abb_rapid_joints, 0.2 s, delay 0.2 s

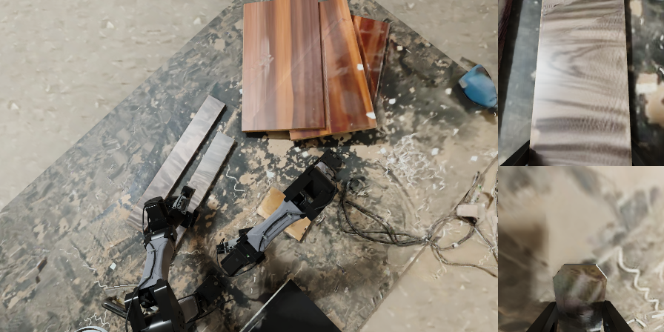R joints 88 115 76 -51 1 32, 10 41 13, 0 -1 -100, 82 -57 1, 40. L joints -27 96 40 -7 25 39, 269 104 14, 17 -55 -82, -95 -30 -1, 76. Camera 61 -2 1062, 14 -14 -98, -72 -69 0
T_ROB_R: MoveAbsJ [87.8,114.9,76.0,-51.3,0.7,32.3], vmax, fine, tool0;
T_ROB_R: g_MoveTo 40.4;
T_ROB_L: MoveAbsJ [-27.3,95.9,40.3,-7.1,24.6,39.4], vmax, fine, tool0;
T_ROB_L: g_MoveTo 76.2;

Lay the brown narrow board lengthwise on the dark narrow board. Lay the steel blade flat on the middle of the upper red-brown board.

T_ROB_R: MoveAbsJ [87.8,113.4,74.6,-51.4,0.2,32.4], vmax, fine, tool0;
T_ROB_R: g_MoveTo 28.0;
T_ROB_L: MoveAbsJ [-26.9,92.1,44.1,-10.8,26.2,41.0], vmax, fine, tool0;
T_ROB_L: g_MoveTo 60.4;
